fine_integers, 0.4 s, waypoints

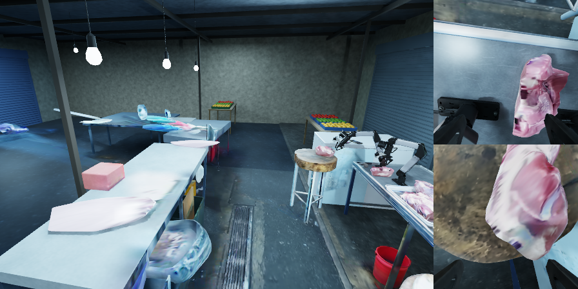R 488 -322 191, 56 -12 -82, -20 -98 1, 91. L 145 83 189, 13 0 -99, 13 -99 1, 91. Camera 1486 2550 1082, 17 -94 -30, -98 -18 0
48772,-32162,19057,29177,-2940,9237,9132,14542,8250,18890,31249,1995,1996,9090

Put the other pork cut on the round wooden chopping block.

42454,-26910,21197,29277,-2685,9502,9200,18014,14128,21837,31257,657,3382,9200
